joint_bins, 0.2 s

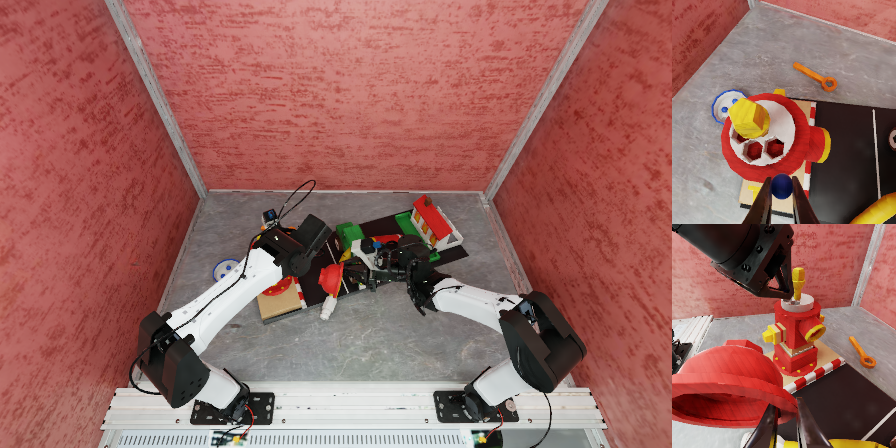R joints 33 90 46 30 -46 -10, 290 29 200, 18 97 -18, 98 -18 0, 13. L joints -37 86 81 -65 -43 -58, 320 201 225, 60 38 -70, 49 -87 -5, 15. Camera -119 58 886, 63 -1 -78, -1 -100 1

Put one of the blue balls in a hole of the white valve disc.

128 128 128 128 128 128 0 130 127 124 133 129 130 25
